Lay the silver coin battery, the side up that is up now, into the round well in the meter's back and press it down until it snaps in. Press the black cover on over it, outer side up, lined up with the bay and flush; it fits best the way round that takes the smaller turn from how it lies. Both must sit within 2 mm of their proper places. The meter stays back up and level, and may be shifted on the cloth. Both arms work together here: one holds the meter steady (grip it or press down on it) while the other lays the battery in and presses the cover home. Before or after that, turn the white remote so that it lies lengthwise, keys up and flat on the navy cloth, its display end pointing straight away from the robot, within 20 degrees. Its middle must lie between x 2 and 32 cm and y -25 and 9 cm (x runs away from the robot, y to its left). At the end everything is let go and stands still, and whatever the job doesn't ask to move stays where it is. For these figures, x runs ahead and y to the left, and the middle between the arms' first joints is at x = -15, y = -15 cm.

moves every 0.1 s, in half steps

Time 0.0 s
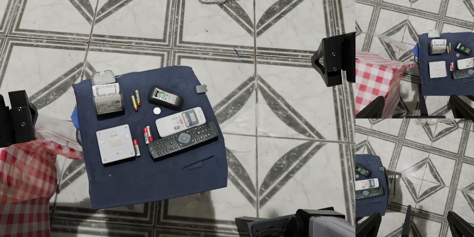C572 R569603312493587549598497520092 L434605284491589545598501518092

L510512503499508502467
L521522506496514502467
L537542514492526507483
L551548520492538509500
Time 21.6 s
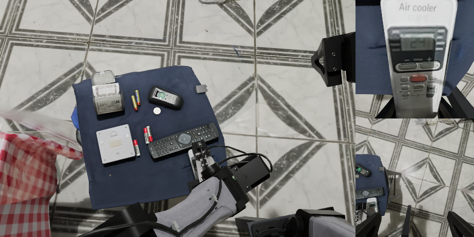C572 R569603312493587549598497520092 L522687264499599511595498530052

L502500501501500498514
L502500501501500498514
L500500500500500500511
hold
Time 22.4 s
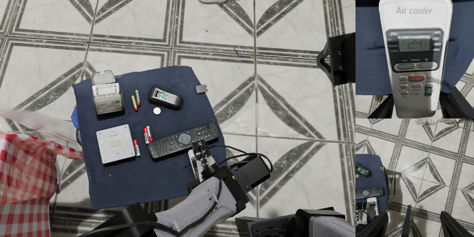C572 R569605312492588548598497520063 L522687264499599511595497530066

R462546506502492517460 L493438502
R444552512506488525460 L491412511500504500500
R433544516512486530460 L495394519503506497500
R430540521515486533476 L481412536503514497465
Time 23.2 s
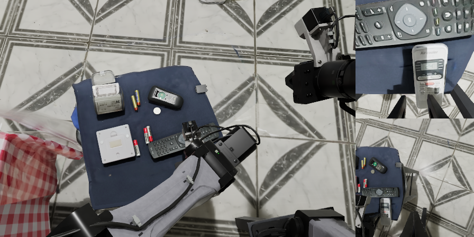C572 R555627313470586542594518530000 L514676272496599510597501522031

R437520524517488529500 L464470545498532499500
R427538521514486534500 L455470559498534499500
R442522518512488527500 L470470547498526496500
R441518522513488528500 L474470546498530496500
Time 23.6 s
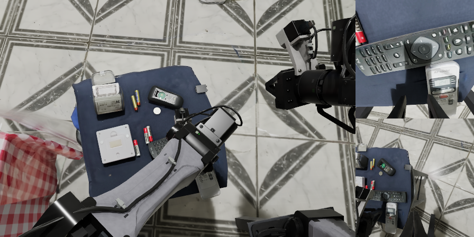C572 R548635314458581541589528535000 L506675279495599510599504512031

R437524524515488530500 L471474549498534496500
R428546519511486534500 L458476559497534497500
R442530518509488527500 L471480546497528497500
R442526525510488529500 L472486544494530498500
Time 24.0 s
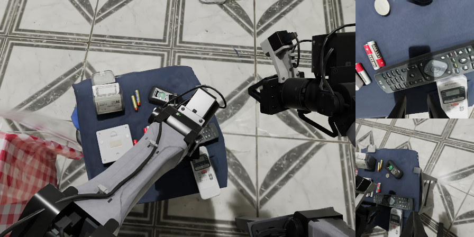C572 R541644314448575540584537540000 L500674287495599511600504501031

R435530527512486530500 L469490545493534499500
R427550521508484535500 L455490556493534499500
R443534516506488528500 L468488543494526498500
R441526522510488529500 L469494542494530498500
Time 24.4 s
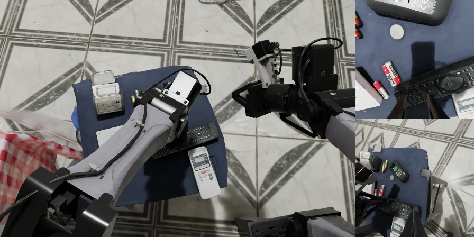C572 R534653316438569537578546543000 L493674294494599509599507491031

R435522527515486533500 L469502545494534498500
R426542522511484534500 L458508556494536498500
R442530515507488529500 L468504546497528497500
R445516520510488529500 L483500537498524496500
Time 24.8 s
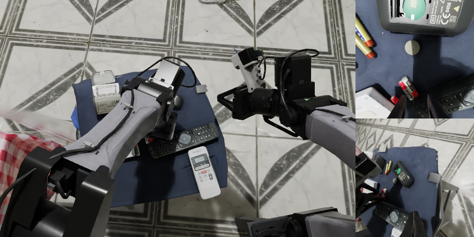C572 R526662317429562534570554547000 L486677299493600506597509479031

R447506524514488527500 L496496530501522493500
R447516519512488527500 L498496532501518493500
R451518510508488525500 L493496531502514494500
R458510507508488522500 L495496532503512493500
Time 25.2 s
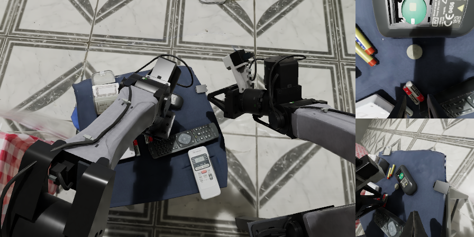C572 R521667320423555533563559550000 L484678300492600505596509472031

R464500510509490520500 L499494530503510493500
R469498506507490516500 L503492528503508493500
R470500502506492515500 L506490528505506491500
R473502499504492514500 L507488526505504491500
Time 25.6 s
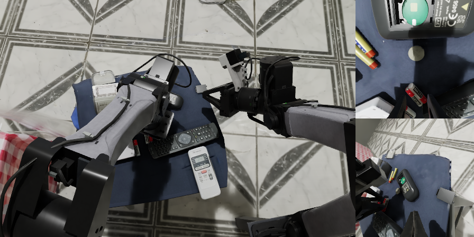C572 R518668322420550533559560553000 L484679301492600505595509470031

R473506499503492512500 L506488525505504491500
R474508497502490514500 L506488525505502491500
R477506497501492511500 L505492519503502493500
R481498495502492510500 L505496509
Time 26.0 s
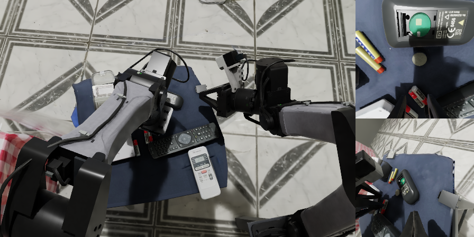C572 R516671322418547532557562554000 L484677304494600507595508470031

R484492495504492508500 L506500502
R485494493502494507500 L504500501
R486496492501494506500
R488496493501494506500
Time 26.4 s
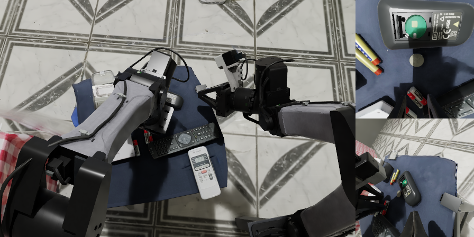C572 R515670322417546532556562555000 L484677304496600507595506469031

R491498492499494504500
R494500495
R495502496
hold
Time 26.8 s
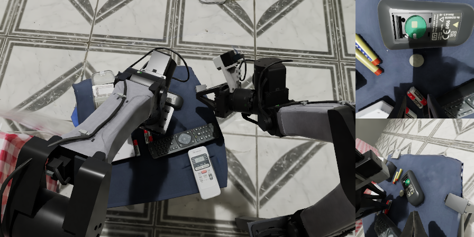C572 R514670321416545530553563556000 L484677304496600507595506469031

hold
hold
hold
R488502503 L503504512
R472502503 L507506523
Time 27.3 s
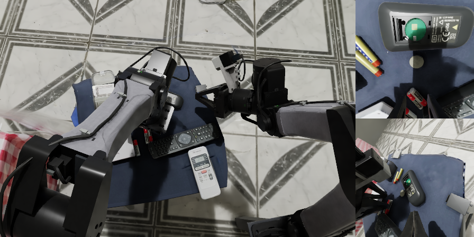C572 R513670321415544529552564556000 L485677305496600507595506469031

R447506506 L512512543503500500500
R429504515 L513516554
R446498526506508499500 L510514542
R457490537508512499500 L508512532
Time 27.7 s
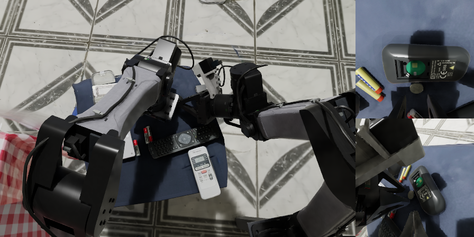C572 R502673317414545523550566556000 L488680314496600509595506469031

R468486543510514500500 L504510521500500500500
R477488541508512499500 L502506514
R487488533508510499500 L497506503
R499488530508510499500 L498504496
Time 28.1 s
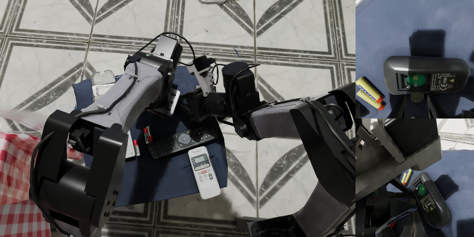C572 R499673319414545525551566556000 L488681316497599510595506469031

R502488530508510499500 L498502496
R502490527507508498500 L498502496
R502492527507508498500 L498502496
R501492524507506498500 L498510493496500502500
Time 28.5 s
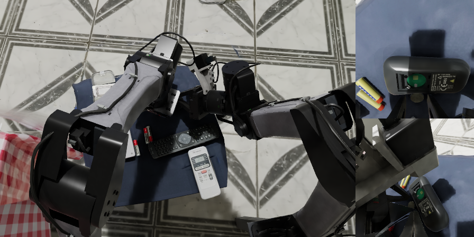C572 R499672321415544528552565556000 L488681316497599510595506469031

R502494517504504498500 L496516492495500503500
R501498508 L496520492495500503500
R502500504 L496520492495500503500
L498512493
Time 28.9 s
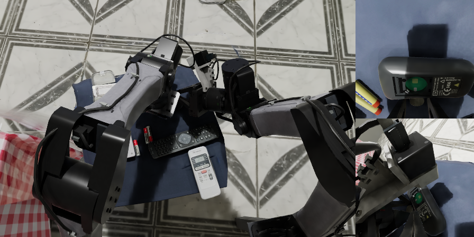C572 R499671322416544530553564556000 L488683316496600508595506469031

L498512493
L498512493496500502484
L498512493496500502484
L498512493496500502492
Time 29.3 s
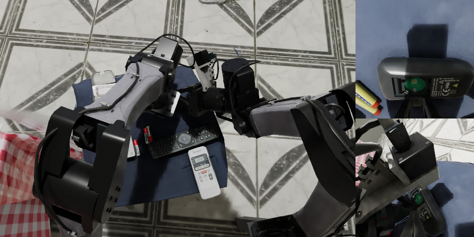C572 R499671323415544530553563556000 L488683316497600508595506469019

L496512492
L496512492
L496510492
R500514497 L496498492496500502506
R500528497 L496484492
R501536498 L498460490
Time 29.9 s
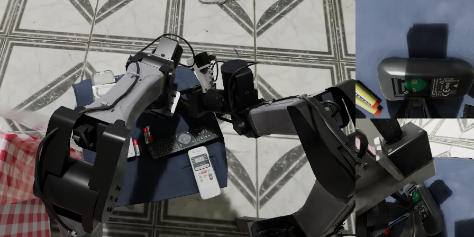C572 R499674322416546529554564554000 L488683316496600507595506469019

R500528500 L498442490
R499516502507500503500 L496428492
R497504503509500505500 L498432493
R501510498506500502500 L498430493
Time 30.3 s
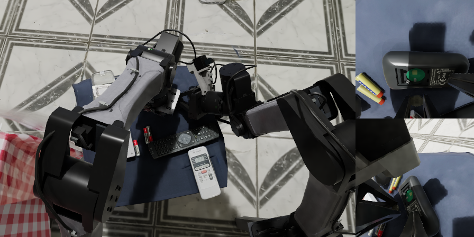C572 R499677323416545530554564555000 L488679315495600503595506469019

R505516497 L498428493
R505518494 L500426500507500498500
R505518491 L500432503508500499500
R506518489 L500436503510500498500
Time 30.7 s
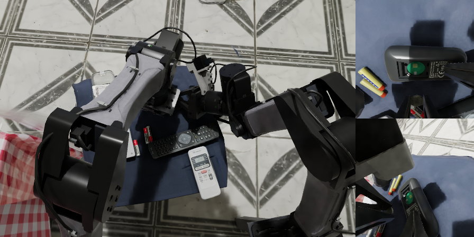C572 R498677323415543530553563557000 L488677314494600501595506469019

R507518488 L500446503510500498500
R507518488 L500454503512500497500
R507518488 L500458503512500497500
R507518488 L499464504512500497500
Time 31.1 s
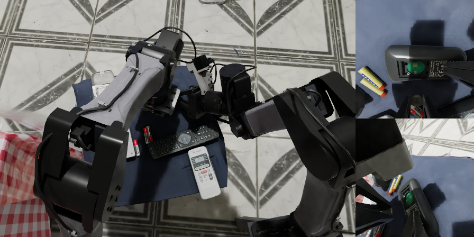C572 R498677324415543531552563557000 L488677314494600501595506469019

R507518488 L499470504512500497500
R507516488 L499472504514500496500
R507516488494500498500 L499470504514500496500
R507516488493500497500 L501466506514500496500
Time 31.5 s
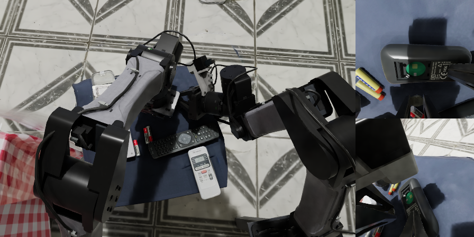C572 R498677323415542531552562558000 L487679313494600501595506469019

R506516489493500497500 L501460508514500496500
R505516491493500497500 L501456508514500496500
R505514491493500497500 L499456507512500497500
R505514491493500497500 L501456506512500497500
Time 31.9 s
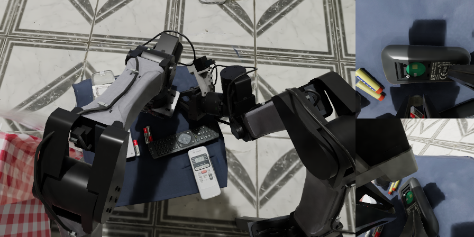C572 R498678323415542531552562558000 L487679314495600503595506469019

R503512493494500498500 L499460507512500497500
R503512493494500498500 L501468506510500498500
R503512493494500498500 L499484504
R503510493
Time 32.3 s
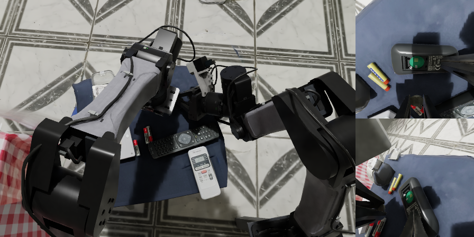C572 R498678323415542531552562558000 L488674314496600507595506469019

R502510494 L498504499
R502510494
R502510494
R502510494
R502510494
R502510494
R504510495
R504510495
R502510494
R502510494
R504510495
R503510497
R501510496 L502502510
R503510497 L507502521
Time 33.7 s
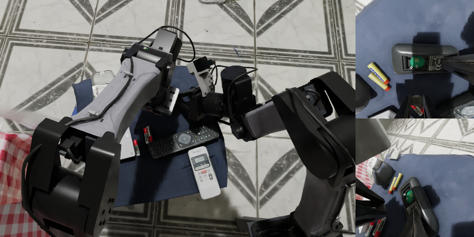C572 R499678323415542531552563558000 L488674314496600507595506469019

R503508497 L512504540
R503510497 L517504555
R503508497 L513508544
R503510497 L509510527492502504500
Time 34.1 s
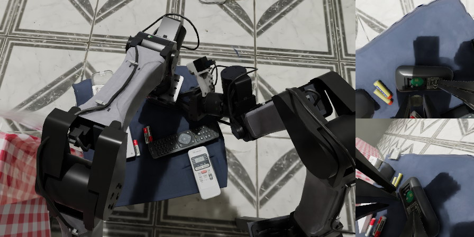C572 R499678323415542531552563558000 L490673323497599511595506469019

R503508497 L506510518490502502500
R503508497 L503510512490502502500
R503508497 L500518503490500502500
R503508497 L500524497490500502500
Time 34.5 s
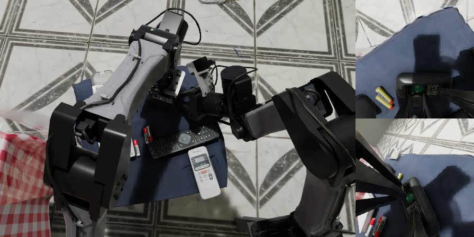C572 R499678323415542531552563558000 L491674326497599511595506469019

R503510497 L500526497492500504500
R503508497 L501528498493500502500
R503510497 L501530498493500502500
R503510497 L502532501
